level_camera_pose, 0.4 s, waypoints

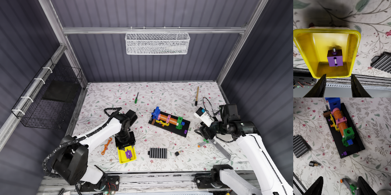R 282 685 350, -43 80 42, 70 1 71, 60. L -104 790 283, 10 98 -18, 96 -5 29, 42. Camera 872, 0 78 63, 100 0 0
R571671338457580542570501571060 L474698321510598482596495529042

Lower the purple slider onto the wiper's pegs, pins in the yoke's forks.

R571671338457580542570500572060 L472700319508597476594501535043
